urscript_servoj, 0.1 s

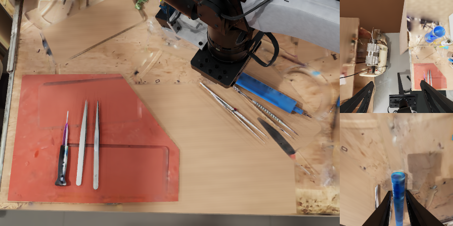R joints 52 139 118 -68 1 -4, 289 -29 13, 1 -1 -100, 83 -55 2, 33. L joints 12 76 97 -83 6 11, 273 442 306, 48 0 -88, -1 -100 0, 95. Camera 0 8 702, 30 7 -95, 2 -100 -7
servoj([0.9149, 2.4297, 2.0525, -1.1928, 0.0180, -0.0731]) # right
rq_move(166) # right
servoj([0.2155, 1.3235, 1.6882, -1.4502, 0.1081, 0.1999]) # left
rq_move(0) # left

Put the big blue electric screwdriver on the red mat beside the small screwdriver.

servoj([0.9147, 2.4297, 2.0491, -1.1890, 0.0177, -0.0813]) # right
rq_move(183) # right
